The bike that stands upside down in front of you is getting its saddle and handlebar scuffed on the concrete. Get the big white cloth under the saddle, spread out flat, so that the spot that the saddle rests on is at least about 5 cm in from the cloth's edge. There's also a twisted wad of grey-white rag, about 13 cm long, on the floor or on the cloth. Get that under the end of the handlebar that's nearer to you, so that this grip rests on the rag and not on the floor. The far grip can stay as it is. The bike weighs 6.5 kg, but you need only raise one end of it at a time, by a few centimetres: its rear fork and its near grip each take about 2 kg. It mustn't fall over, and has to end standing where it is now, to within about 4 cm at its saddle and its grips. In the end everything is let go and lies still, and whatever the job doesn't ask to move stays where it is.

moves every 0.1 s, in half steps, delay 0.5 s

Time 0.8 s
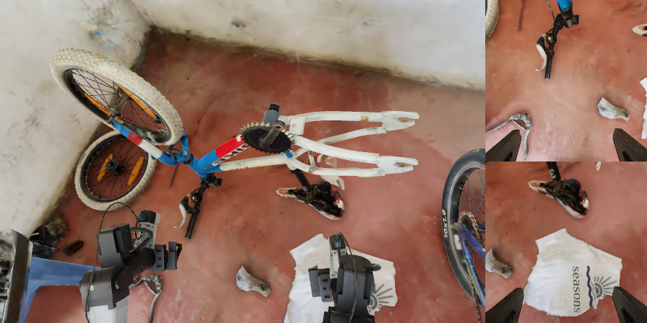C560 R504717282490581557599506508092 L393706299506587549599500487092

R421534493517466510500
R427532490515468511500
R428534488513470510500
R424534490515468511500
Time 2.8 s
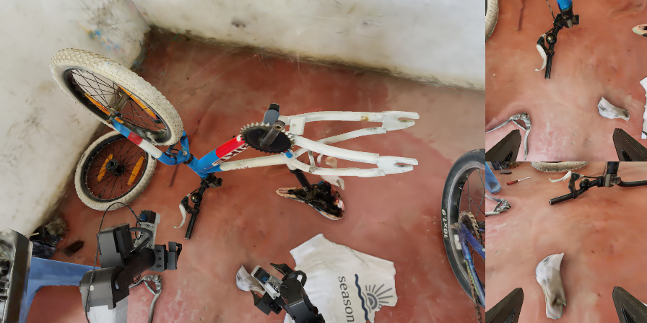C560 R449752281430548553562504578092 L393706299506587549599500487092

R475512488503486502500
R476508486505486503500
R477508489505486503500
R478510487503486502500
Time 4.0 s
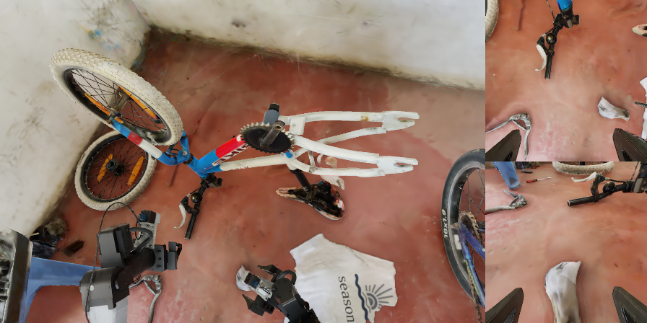C560 R440758280422543545550501586092 L393706299506587549599500487092

hold
hold
hold
hold
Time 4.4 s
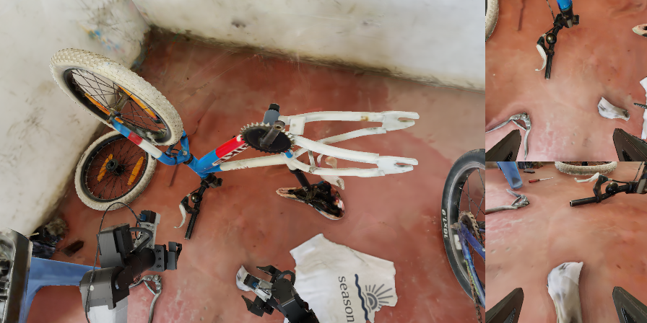C560 R439758280421542544549501587092 L393706299506587549599500487092

R495530501500498500500
R489554503500496500500
R492566498495496497500
R495562497492496498500
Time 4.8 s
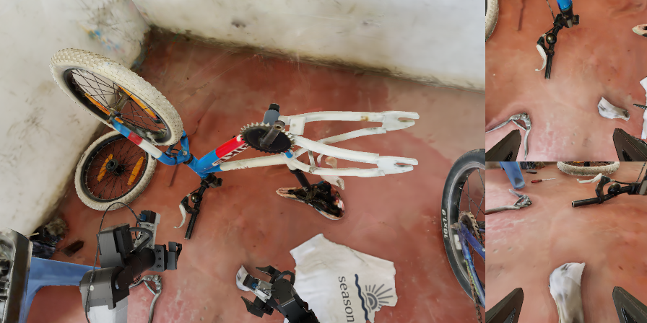C560 R439758279420542543548501588092 L393706299506587549599500487092

R493546500
R495544501
R497538498
R497530501
R497524501
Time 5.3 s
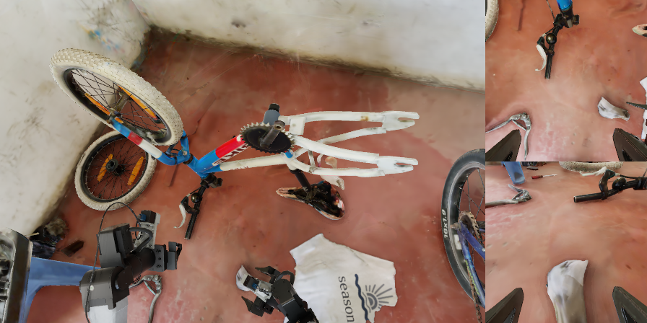C560 R437765280419541542546500589092 L393706299506587549599500488092

R497524501
R497522501
R498522503
R500522504
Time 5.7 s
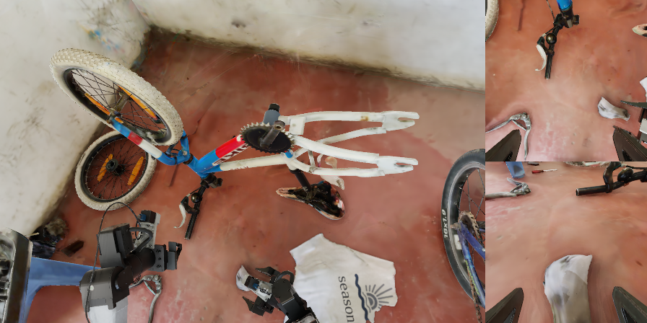C560 R436771280418541541545500589092 L393706299506587549599500488092

R500514504
R500508504
R500502504
R501502505
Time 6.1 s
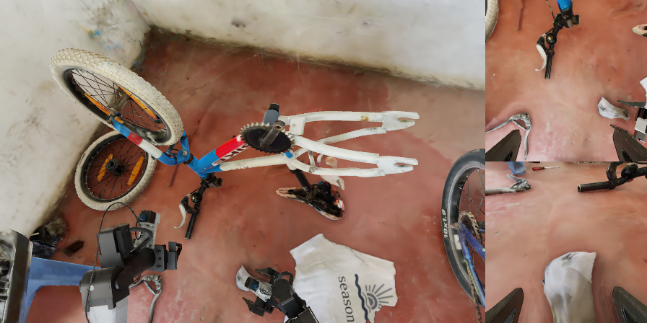C560 R435775280418541540544500590092 L393706299506587549599500488092

R500502507
R500502507
R500502507
R500500507
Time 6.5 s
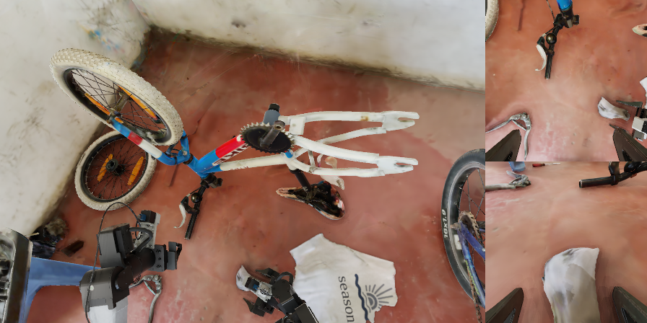C560 R435777280418541540544501590092 L393706299506587549599500488092

R500500507
R500498504
R500498504
R500498504
R498496503
R498498503502500501495 L488526509505502499460
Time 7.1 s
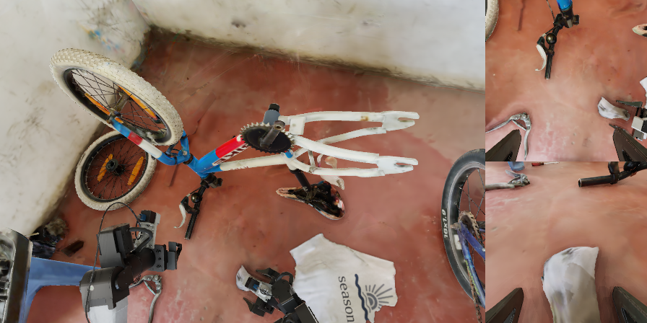C560 R435777280418542540544501590092 L393706299506587549599500488092

R498496503503500499495 L476552521511504497460
R498496503503498499494 L470570520512508495480
R498496503502498501494 L485546505509512496500
R499496502502498501494 L490540506512514495500
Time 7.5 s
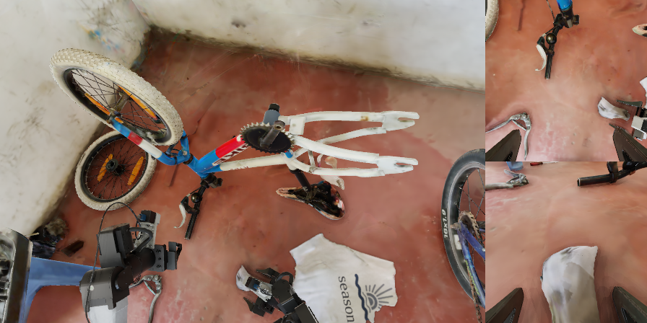C560 R435777280419542540545501589092 L393706299506587549599500488092

R500498500502498501494 L486544515516516496500
R500498500500498500494 L480560518517516494500
R500498500500498500494 L490546508510514494500
R500498500502498501494 L493544508510516494500
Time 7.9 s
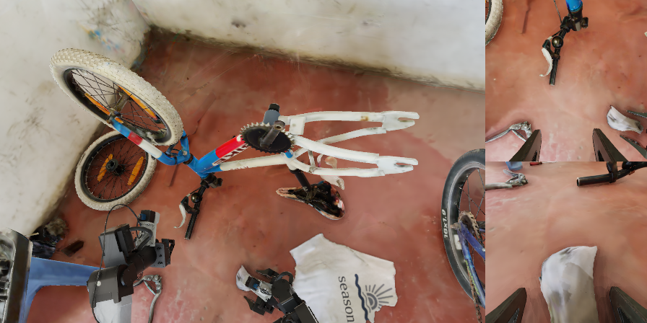C560 R435777280419542541545501589086 L388713303505585553599501489052

R500496500502500501494 L487544518517516494500
R500498500502500501494 L482562519519516495500
R500498500500500500494 L493546508512514495500
R490498513500500500494 L497548510510516494500
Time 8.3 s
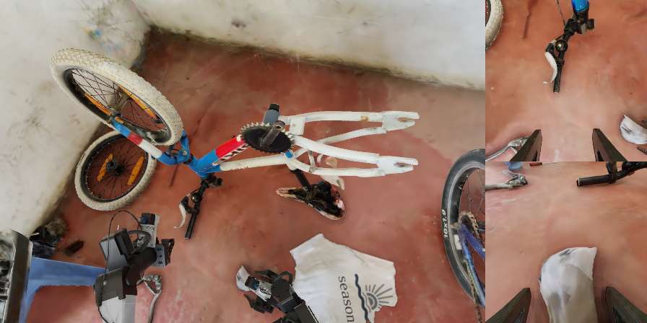C560 R435777280419542540545502589076 L383724307508581558599500486051

R480496526500500500494 L491552520516516493500
R473492538500500500494 L485574521514516492500
R466500543498492499494 L494588518508514491500
R461504547498484499494 L503588518505514491500
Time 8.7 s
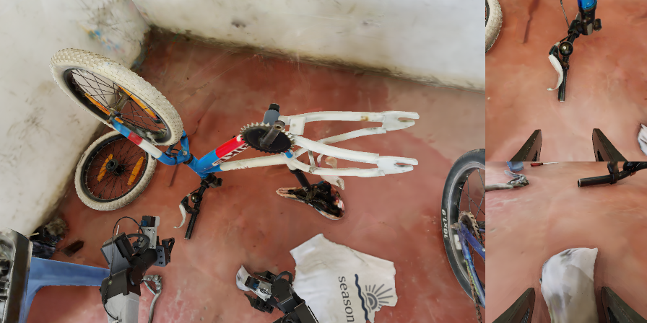C560 R435777280418542540545501590068 L378733310511576564598501483051

R458504547500478500495 L507586516502512492500
R455502550502474501507 L510586515501508494500
R453504553502472501500 L512588514499506495500
R451504552502472501500 L517586515497506494500
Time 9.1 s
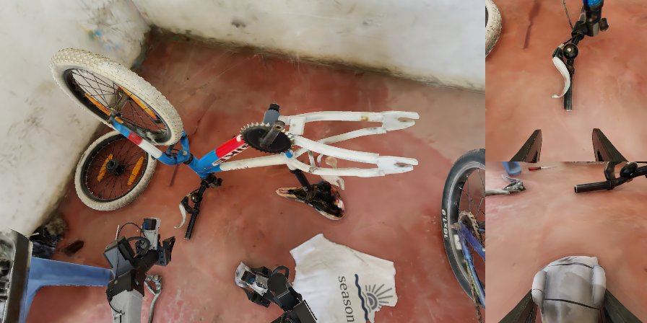C560 R432775285418541540544501590061 L374743314513570570598502479051

R450504554503470502500 L520584517497504494500
R448504557502470504500 L525580521497504494500
R453504553502470504500 L524572519494504494500
R457504546502474504500 L520558514494502494500
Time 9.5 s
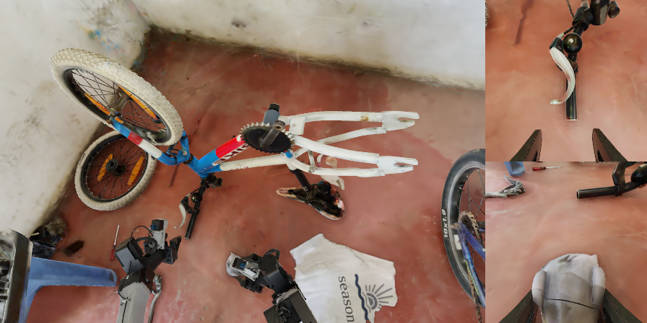C560 R424776295414542531535502594061 L373757319516568572597502476051

R462504538502476504500 L516542512496500495500
R467506532503478502500 L516532509
R476508525502482501500 L513528505
R481508521502486501500 L511524504
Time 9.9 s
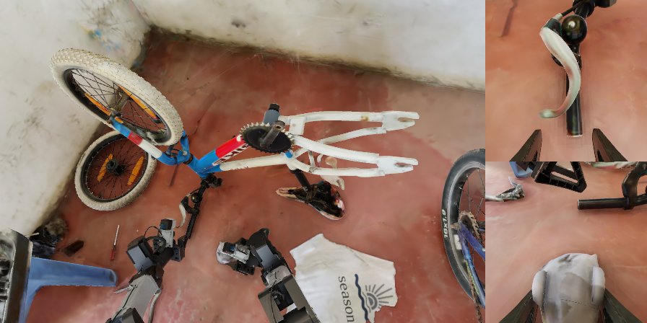C560 R416776306411541518521502598061 L374769323517567572597502475051

R485508517501488503500 L511522504
R489510510499492502500 L512516503
R496512502 L511516504
R500514500 L510516506
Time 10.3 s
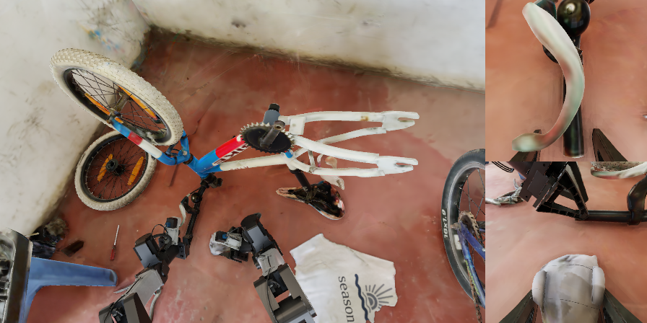C560 R409776313409541508510502600061 L376775326518568571597501475051

R501514498 L510522506
R501514498 L512522507
R501514498 L512518507
R501512498 L511518502
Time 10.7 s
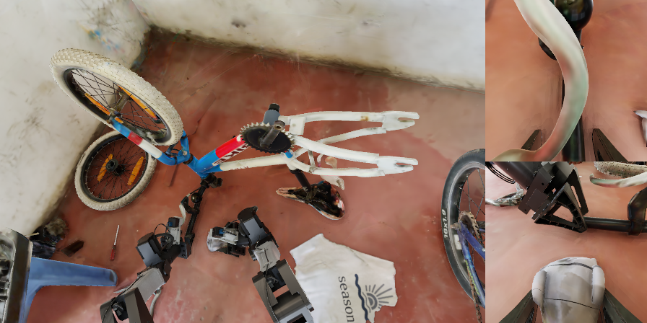C560 R407775316408539504505500600061 L376778326518568571597501475051

R500510500 L510518499
R502506501 L508518498
R502506501 L508518498
R502506501 L508518498
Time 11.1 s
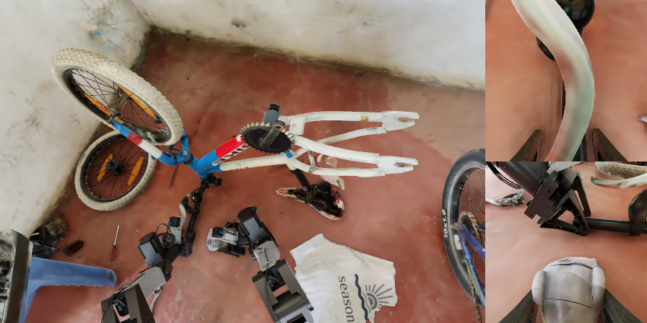C560 R406775316408539503504501600061 L376779328518567572597501475051

R502506501 L508518498
R502506501 L509518496494502499500
R502506501 L509516496494502499500
R500506500 L507516495
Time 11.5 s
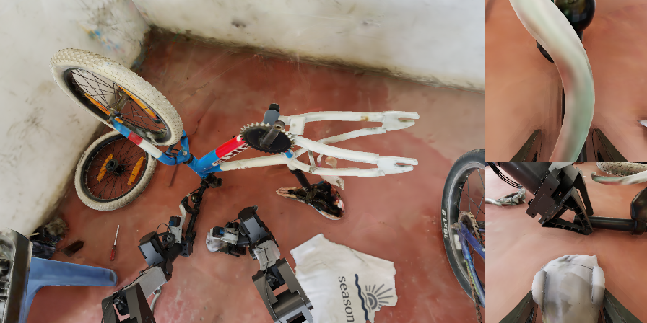C560 R406776316408539502503502600061 L376779328518567572597501475051

R502506501 L506516494
R502504501 L506516494
R502504501 L505516491
R502504501 L505516491
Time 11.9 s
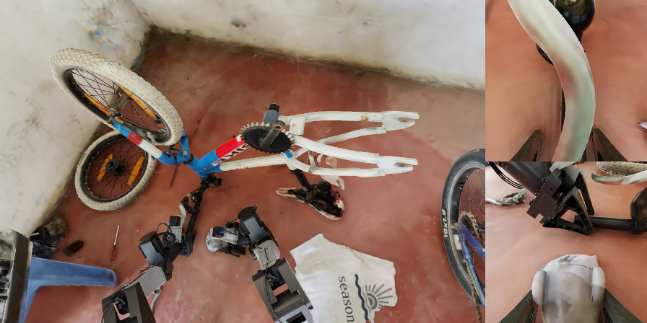C560 R406776316408539502503502600061 L376779329518567572597500475051

R502504501 L505510491494500499460
R500504500 L505504491494500499460
R502504501 L502504492496500500470
L500500500500500500478
L500500500500500500478
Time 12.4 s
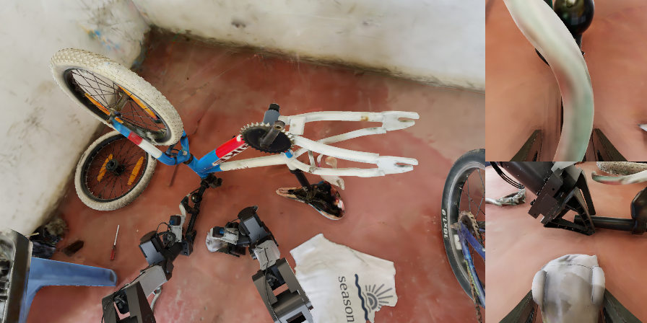C560 R406776316408539502503502600061 L377779329519567572597500475051

L501502498498500499478
hold
L498492503
L498484508500496500490
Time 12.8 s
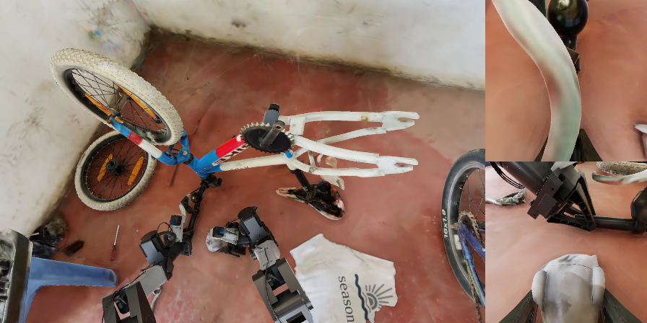C560 R406776316408539502503502600061 L378779329520566572596500473023

L496470519504498500490
L495460525510498499490
L494448529513498498490
L495438532514498496490
L495426532514498496490
L497414533515498497490
R494498503 L496402535517498498490
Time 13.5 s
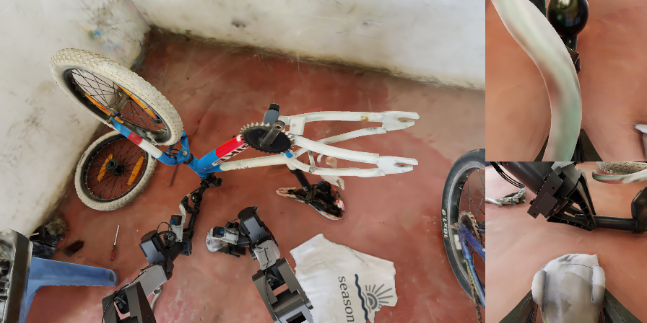C560 R406776316408539502503502600061 L378779329520567572596499473023

R487498506 L498390536522500499490
R467498520 L499376537524500498490
R449498532 L500364539529500498490
R431498543501500503500 L502354540531500499490
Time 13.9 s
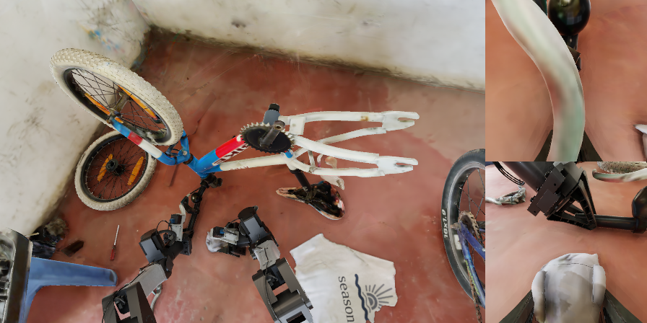C560 R406777316408539502503502600061 L378779329520569570597498474022

R416496541 L501340545535500500490
R405498539 L501330549538500499490
R403496538 L503318558542502499490
R415498531 L503310562545502499490
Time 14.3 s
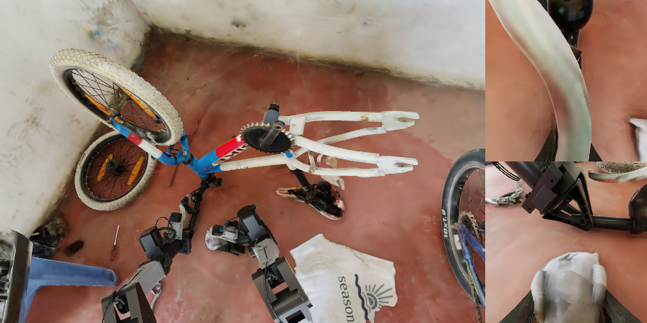C560 R405777318408539502503502600061 L378779329520573565597496475022

R408496534506504501500 L505304563548502498490
R419498520510508499500 L506304564550502497490
R427498513514512496500 L508302565551502495490
R500500500500500500500 L500500500500500500490
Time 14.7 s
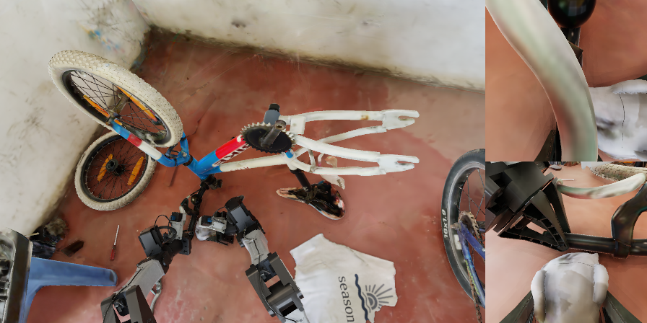C560 R395777327408538501502503600060 L378778327519577561597495476023

R500500500500500500500 L500500500
L501496503
R494500499 L501486503
R492500498 L500480504
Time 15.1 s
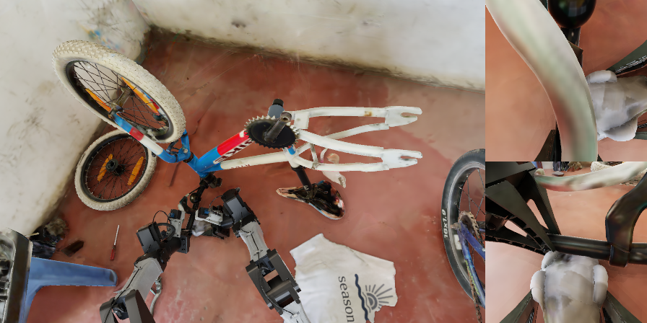C560 R391777331406535495498508600060 L378775327517579559597497476023

R492498498 L500480504
R492498498 L501480505
R492498498 L500478504
R492500498 L501480503
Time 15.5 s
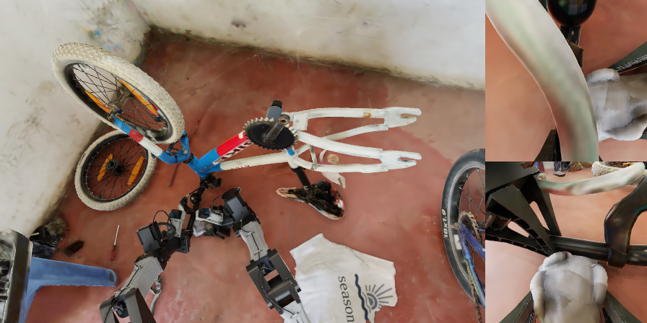C560 R391777331406535494497506600060 L378776327518580558597496476023

R492500498 L501480503
R492500498 L500480504
R492498498 L501480503
R492500498 L501480503
R492500498 L502464513512500503490
R492500498 L503448523520500505490
R492500498 L503432530528500503490
R492500498 L504418537534500501490
R492500498 L507404543536500498490
R492500498 L507390551540500495490
R492500498 L508376553543500493490
R492500498 L511362557547502491490
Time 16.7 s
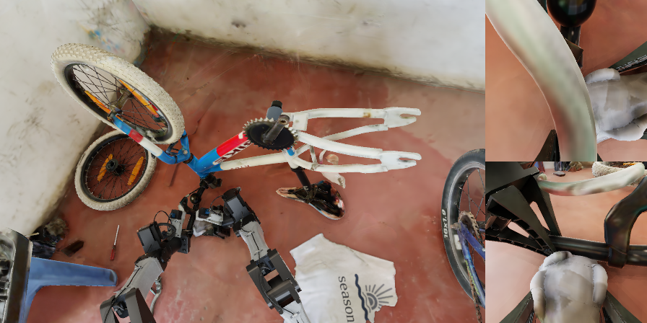C560 R391777331406535494496506600060 L378776327517579559597497476023

R492500498 L512348558548502489490
R492500498 L513336561549502487490
R492500498 L515324562549502487490
R492500498 L516314563549502487490
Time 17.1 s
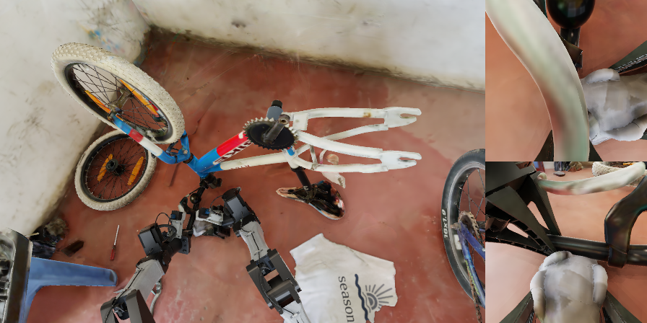C560 R391777331406535494496506600060 L378776327515578561597499476023

R480500498503502499500 L517306561548502486490
R469498498504502500500 L518298564550504485490
R454498499506504501500 L520296569551504484490
R447498499506504501500 L520296569553504485490
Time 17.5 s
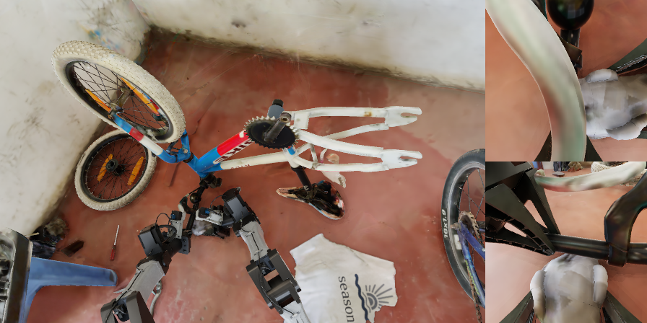C560 R391777331406535495497507600060 L378775327514577562597501476023

R460500497 L520298569554504483490
R474500496 L520298569554504483490
R489502496501496503528 L518324568552504482490
R493502496501496503528 L513348568552504482490
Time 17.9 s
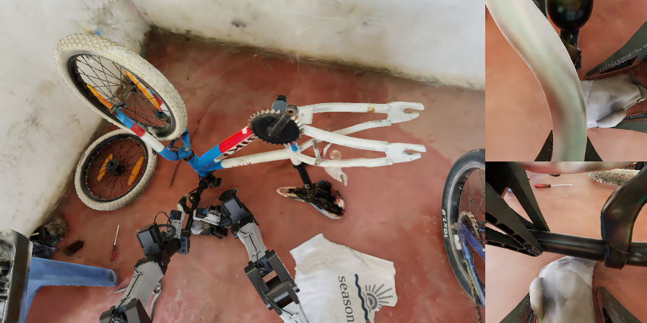C560 R388777332407536499501505600060 L379771326513578561597502477022

R525484494500494504514 L510376566550504483490
R558470492500494504500 L507396567550504483490
R583458481501494503495 L506416564548506482490
R598446476503496499495 L503432562545506482490
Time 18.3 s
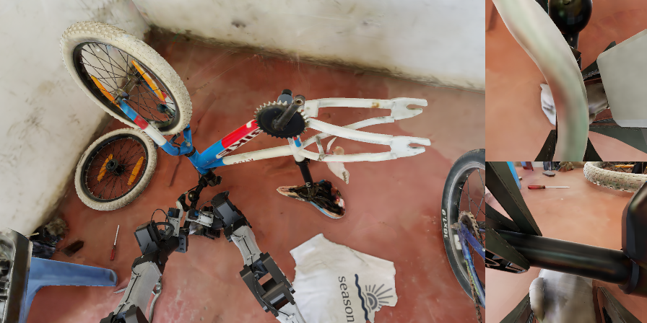C560 R383778333407537503504502600067 L379766326512578561597503477022

R598436472508500498494 L504446560542506483490
R590424465515500497494 L503456558539506486490
R583412461522502499494 L501462549532504489490
R580402463528502500494 L501468542526504492490
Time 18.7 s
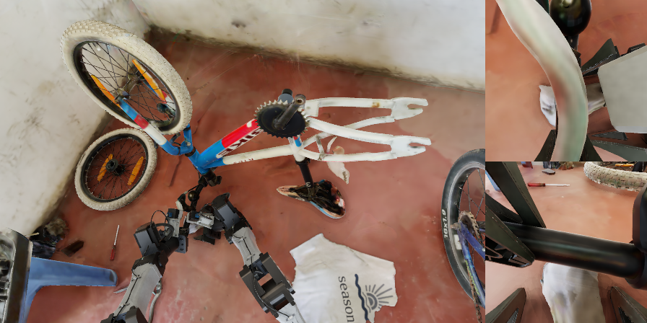C560 R383778332407537504505501600087 L379766326513577563597503477023

R579394465530502501494 L500476535522504494490
R581396469530502501494 L498488527516504496490
R582402467531502499494 L498496520512504495490
R581408464529502498494 L498504515508504498490
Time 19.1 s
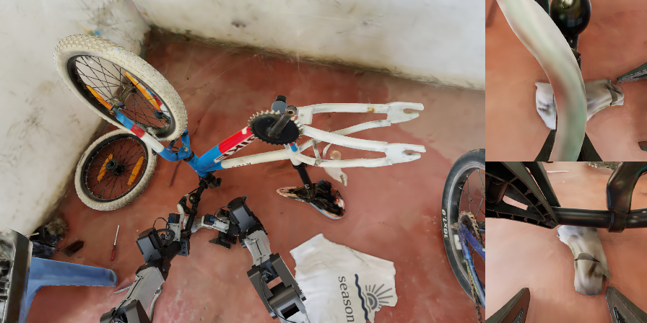C560 R399778327410543506509504599079 L379771326515573567597500477022

R579410460529502498494 L498502515508504498517
R579414460527502497500 L498500515508504498517
R554430471523498500500 L492478493506504497514
R527446486517494503500 L495462465503506495500
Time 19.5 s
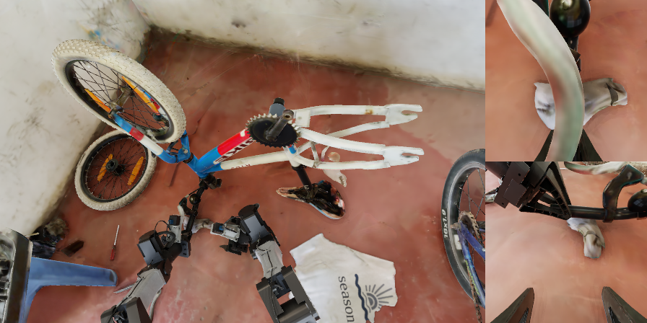C560 R413769319414548515515496599070 L379773326516570569597501477023

R511462490511492504500 L494438448503506495500
R506468490509490505500 L483428442505506499500
R504466489508490507500 L487454462506506501500
R504464489508490507500 L494484483504506500500
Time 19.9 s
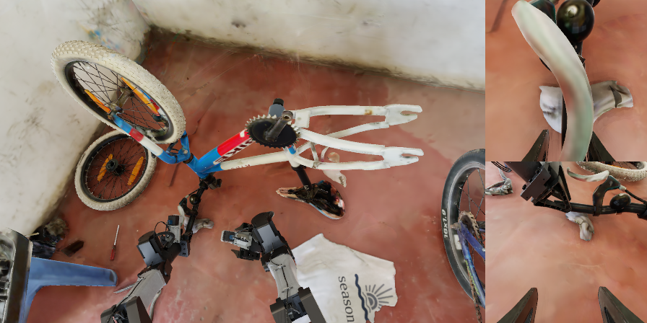C560 R426761313417550525520486597063 L377773326515568571598502478037

R502464489507492509500 L501508491500506500500
R499470490505492507500 L501514491497504498500
R498486492502494504500 L498512492
R498498496 L497510494
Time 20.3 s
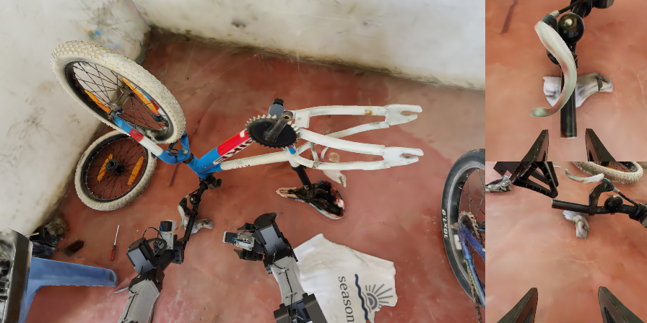C560 R428760313418551527521482596063 L376763319516568572598500478038

R501502498 L498510496
L499510497
L501510498
L501510498
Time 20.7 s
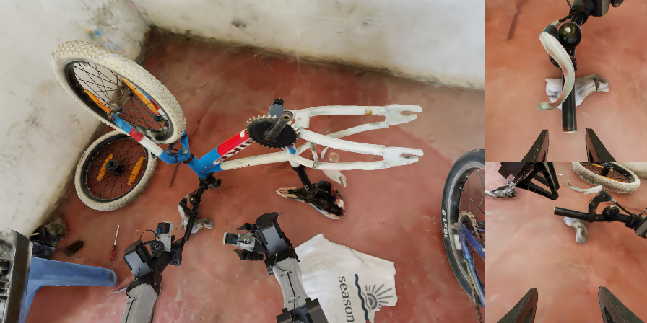C560 R428756312416548526518480596063 L376761318517567573597501477038

L501508498
L500506500
L498504499
hold
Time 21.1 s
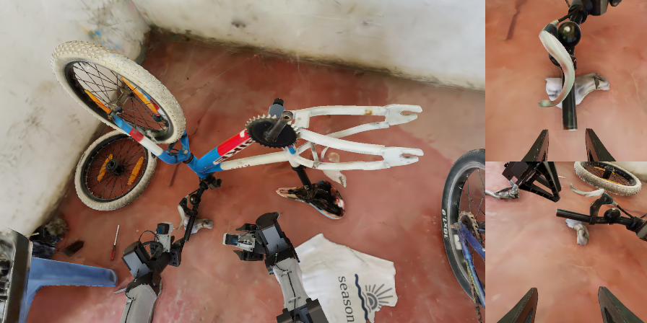C560 R428755311415547525517480596063 L376761317518566573597501476038

hold
hold
hold
R522484501509508493500 L524492484
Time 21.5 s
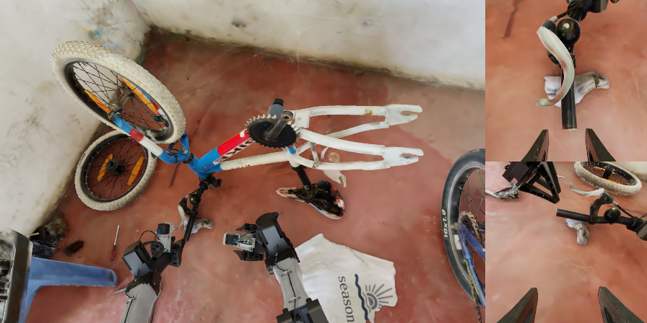C560 R428755311415547525517480596063 L376762317518567572597500475038

R545466499517516487500 L548484466
R547456502521518487500 L551474465
R549450508527518486500 L557464473508504502540
R552460507525518482500 L563474472506506501540
R557468506521520480500 L570482467504508500523
R556464507524520479500 L574482469504508500506
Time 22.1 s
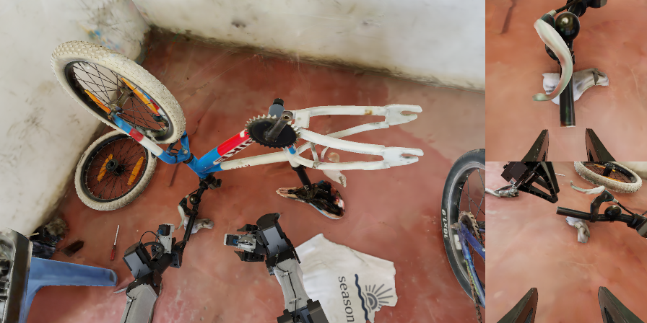C560 R430755310417549526518479596063 L378763315519568571597499475038

R556462507526520480500 L573484471504508500500
R556464507524520479500 L576488470504508500500
R542476508516516484500 L549490480
R542476508516516484500 L549490480503502499500
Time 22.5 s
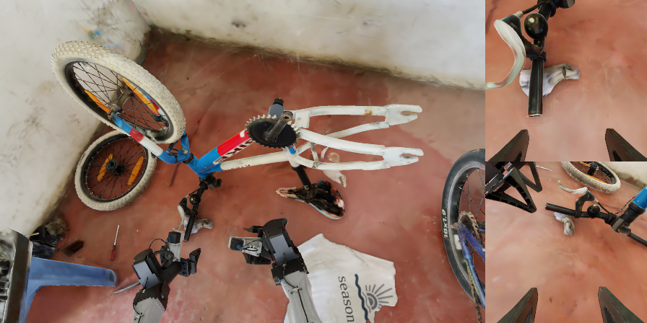C560 R438747310423551539525467591063 L388761309523567570595499470078

R548476505517516482500 L555490477503502499500
R555468505520518482500 L571490470504506498500
R541472505518514485500 L549488480
R541472505518516485500 L546490481503500499500
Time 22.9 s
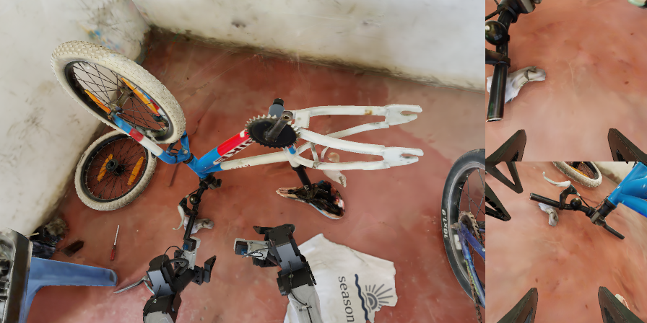C560 R446740310432551552529454584063 L402759303530566569592499461082

R546476504516518484500 L555490477503502499500
R555468505520520482500 L568490470505504499500
R543474506515516486500 L545490482
R544476505515516483500 L543490486505496499500
